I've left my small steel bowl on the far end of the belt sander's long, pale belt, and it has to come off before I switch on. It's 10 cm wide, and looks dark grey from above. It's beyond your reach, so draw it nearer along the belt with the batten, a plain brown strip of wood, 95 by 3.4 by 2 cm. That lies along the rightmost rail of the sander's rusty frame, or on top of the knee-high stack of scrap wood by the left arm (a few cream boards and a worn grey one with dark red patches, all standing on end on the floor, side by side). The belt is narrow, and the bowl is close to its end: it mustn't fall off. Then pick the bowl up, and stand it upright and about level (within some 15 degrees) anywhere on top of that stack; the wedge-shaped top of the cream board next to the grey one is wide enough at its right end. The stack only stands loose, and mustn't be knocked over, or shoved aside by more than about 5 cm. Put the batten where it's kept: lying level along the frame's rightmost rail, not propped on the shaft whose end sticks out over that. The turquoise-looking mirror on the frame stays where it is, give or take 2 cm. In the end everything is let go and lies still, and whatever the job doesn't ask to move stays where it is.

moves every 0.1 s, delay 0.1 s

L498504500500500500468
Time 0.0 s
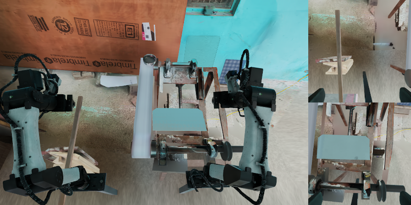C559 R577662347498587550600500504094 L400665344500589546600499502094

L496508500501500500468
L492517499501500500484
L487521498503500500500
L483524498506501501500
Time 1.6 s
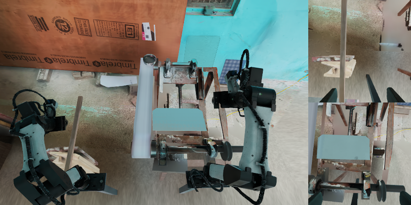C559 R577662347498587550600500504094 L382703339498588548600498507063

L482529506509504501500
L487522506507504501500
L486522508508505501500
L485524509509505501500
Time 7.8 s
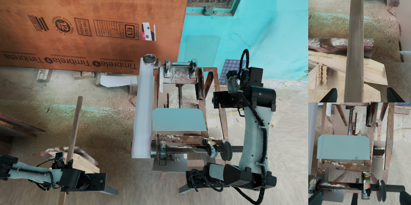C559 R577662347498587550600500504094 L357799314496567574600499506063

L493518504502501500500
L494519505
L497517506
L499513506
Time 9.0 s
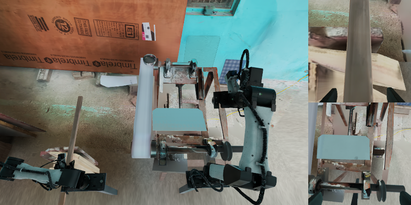C559 R577662347498587550600500504094 L355811315497566575600498505063

L497503506
L497501506
L496498505
L495498505502500502500
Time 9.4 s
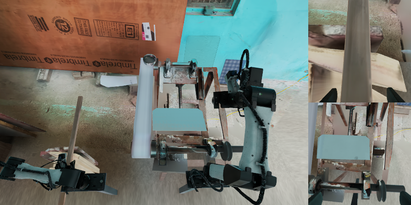C559 R577662347498587550600500504094 L355812316498566575600497505063

L495498505502500502500
L495498505502500502500
L497498504
L498499503
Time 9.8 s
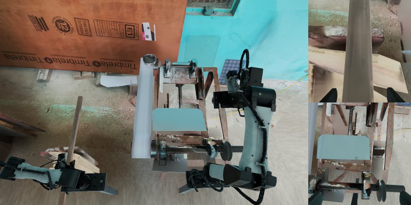C559 R577662347498587550600500504094 L355812316498566575600497505063

L498499502
hold
hold
L499500500500500501460
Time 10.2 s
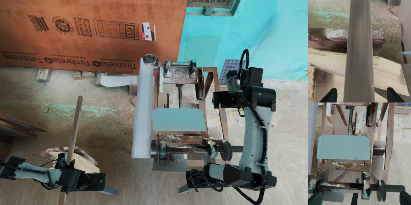C559 R577662347498587550600500504094 L354812317497565576600498505062

L500500500500500501460
L500500500500500500460
L502500499500500500466
L501500499500500500466
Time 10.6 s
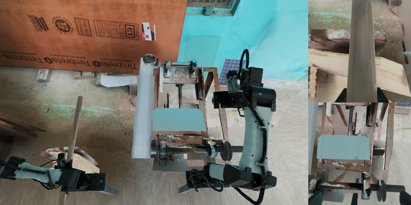C559 R577662347498587550600500504094 L354812317496565576600499506034

L502500499500500500466
L501501500
L500500500
L500501500
hold
L499495502502501500490
L498489504504501501490
L498479506506502501490
L496469509508503502490
L498456511508503501490
L495443513509504502490
L491434517509505502490
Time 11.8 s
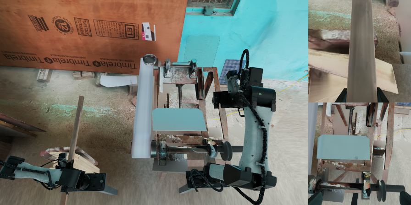C559 R577662347498587550600500504094 L357809316498565576600496505034

L492433520510507502490
L496440519510506500490
L504442519510507498490
L510442519510508496490
